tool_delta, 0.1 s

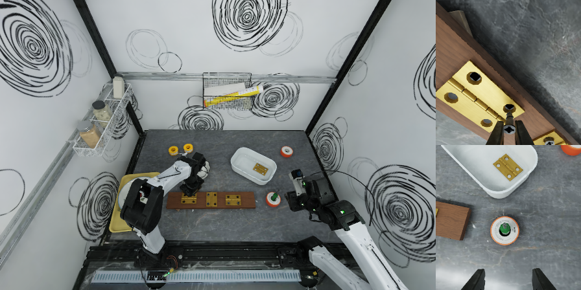R 322 705 322, -13 80 59, 97 0 23, 45. L -104 836 389, 0 100 -2, 65 1 76, 12. Camera 900, 2 77 64, 100 -2 0

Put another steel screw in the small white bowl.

R500500500500500500501 L501500496500501499499
